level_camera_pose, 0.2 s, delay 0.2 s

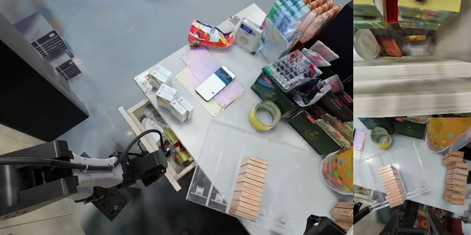R 266 452 -59, 28 88 39, 78 2 -62, 36. L -77 829 93, 28 94 18, 57 -1 -82, 50. Camera 1218, 0 95 32, 100 0 0
R566613235528588539578502438036 L481707273528594518557499418050

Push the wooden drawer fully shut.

L495706284550580534555501416050
